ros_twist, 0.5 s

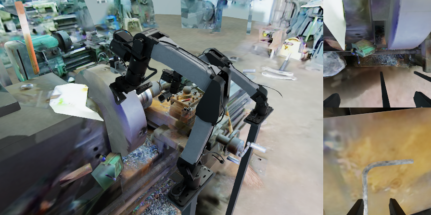R 530 -173 1006, 27 1 -96, 96 -11 27, 33. L 275 356 1385, 44 0 -90, -1 -100 -1, 92. Camera -275 763 1787, 57 -60 -56, -73 -68 0

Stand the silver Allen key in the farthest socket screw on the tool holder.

right_twist: {linear: {x: -0.014, y: -0.004, z: -0.037}, angular: {x: -0.02, y: 0.07, z: 0.00}}
right_gripper: {position: 0.034}
left_twist: {linear: {x: 0.000, y: 0.000, z: 0.000}, angular: {x: 0.00, y: 0.00, z: 0.00}}
left_gripper: {position: 0.092}
